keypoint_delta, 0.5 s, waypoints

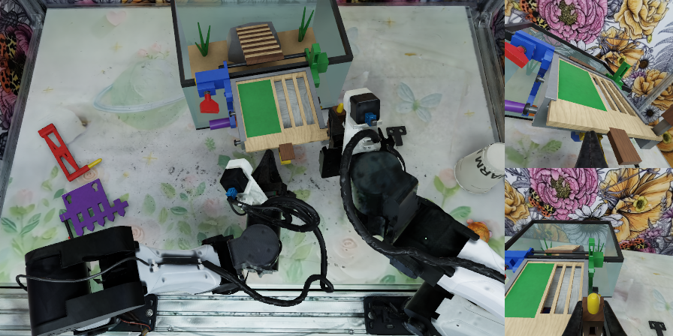R 129 568 294, -17 25 95, 98 -1 18, 18. L 19 656 260, 9 -1 100, 86 -50 -8, 0. Camera 844, -1 94 34, 100 2 0

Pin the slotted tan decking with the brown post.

R501504501517500503483500497
